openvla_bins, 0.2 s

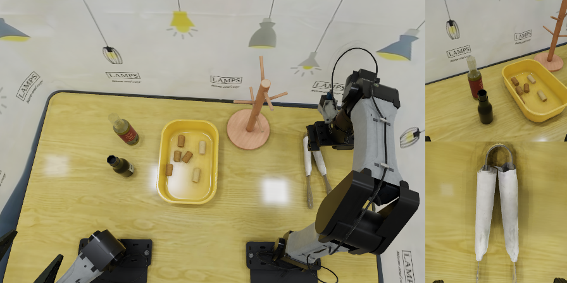R 303 14 763, 0 41 91, 100 -4 2, 77. L -306 184 482, 40 -74 54, 90 42 -10, 92. Camera 840, 0 -30 -95

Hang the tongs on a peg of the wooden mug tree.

129 137 145 116 129 129 209 128 128 128 128 128 128 255
